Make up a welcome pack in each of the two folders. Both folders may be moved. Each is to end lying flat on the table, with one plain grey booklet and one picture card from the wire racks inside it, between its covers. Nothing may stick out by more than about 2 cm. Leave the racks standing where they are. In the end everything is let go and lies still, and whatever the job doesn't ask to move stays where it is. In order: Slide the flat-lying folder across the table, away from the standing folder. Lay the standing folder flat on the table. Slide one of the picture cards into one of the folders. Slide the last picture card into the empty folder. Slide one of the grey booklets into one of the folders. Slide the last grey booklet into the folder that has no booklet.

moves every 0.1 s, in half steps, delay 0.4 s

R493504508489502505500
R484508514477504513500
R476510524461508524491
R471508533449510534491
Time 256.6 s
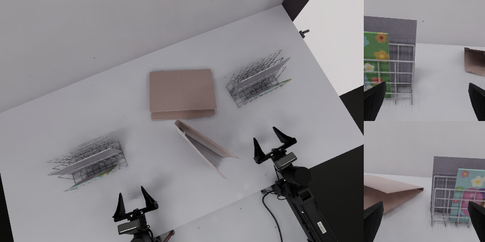C577 R578690278453491588588499547088 L452702232469495595595492531088

R464510538442510542488
R458514539440510547492
R450518536441510549490
R446518535442512550494
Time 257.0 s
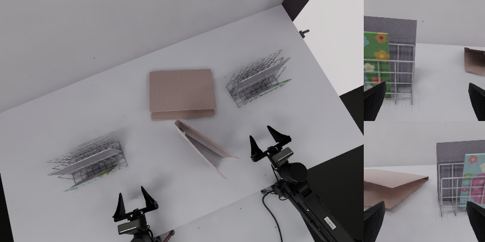C577 R573692283455508589588519543080 L452702232469495595595492531088

R441516535444512551491
R438516532445512553494
R435518531449512556491
R433516532452512559494
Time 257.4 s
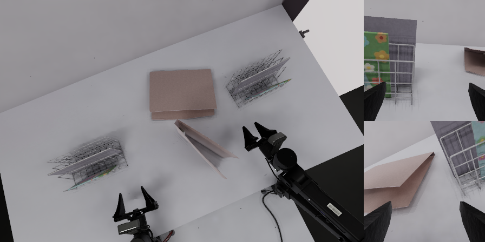C577 R566694293455529584580556524068 L452702232469495595595492531088

R432516533455514562491
R430512534458514563494
R424510536464512562490
R420508541469510562493
